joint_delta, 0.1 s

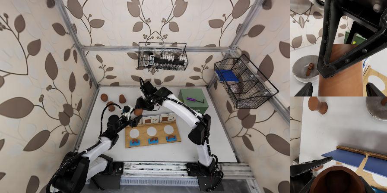R joints 47 121 125 -64 -13 42, 322 100 232, 18 53 -83, 20 -85 -49, 56. L joints -20 62 19 37 25 -3, 298 121 204, 71 -70 -12, -69 -72 11, 74. Camera -124 55 898, 63 1 -77, 1 -100 -1

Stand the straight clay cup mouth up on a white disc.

R500494515479498497493 L550395466412559510501
